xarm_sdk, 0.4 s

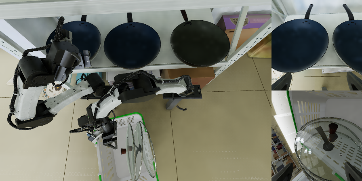R -256 134 334, -64 -31 -71, 69 17 -70, 90. L 106 276 596, 82 3 -57, 2 -100 -2, 94. Camera -249 -4 1082, 35 4 -94, 1 -100 -4
right.set_servo_cartesian([-255.9, 133.9, 334.1, -135.2, 6.0, 109.7])
right.set_gripper_position(813)
left.set_servo_cartesian([106.5, 275.6, 596.3, -177.8, -55.5, -0.9])
left.set_gripper_position(848)

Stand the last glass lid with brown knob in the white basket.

right.set_servo_cartesian([-257.3, 136.7, 357.9, -134.1, 4.8, 109.4])
right.set_gripper_position(811)
left.set_servo_cartesian([106.4, 275.6, 596.3, -177.8, -55.5, -0.9])
left.set_gripper_position(850)
